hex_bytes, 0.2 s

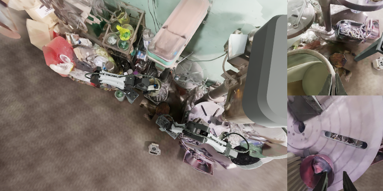R 525 1136 -41, 18 93 33, 58 17 -79, 27. L 87 1107 327, 76 64 -12, -14 -2 -99, 7. Camera 1680, 0 97 25, 100 0 0

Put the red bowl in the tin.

7FB7FC806800800800B9C800800800800800800FFF
